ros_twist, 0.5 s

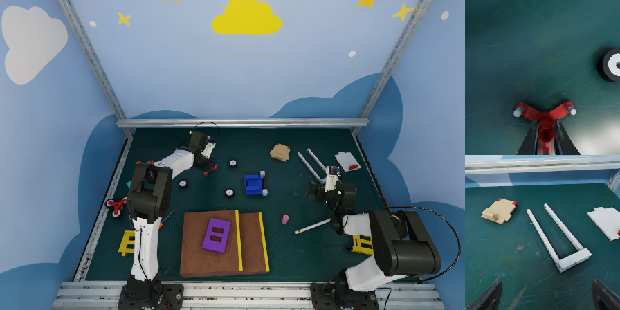R 384 -312 78, 90 0 -45, -1 -100 -1, 92. L 510 157 34, 47 -19 -86, -38 -92 0, 15. Camera -126 36 892, 63 1 -78, 0 -100 -1

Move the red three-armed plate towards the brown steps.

right_twist: {linear: {x: 0.000, y: 0.000, z: 0.000}, angular: {x: 0.00, y: 0.00, z: 0.00}}
right_gripper: {position: 0.092}
left_twist: {linear: {x: -0.001, y: 0.000, z: 0.042}, angular: {x: 0.00, y: 0.00, z: -0.01}}
left_gripper: {position: 0.000}
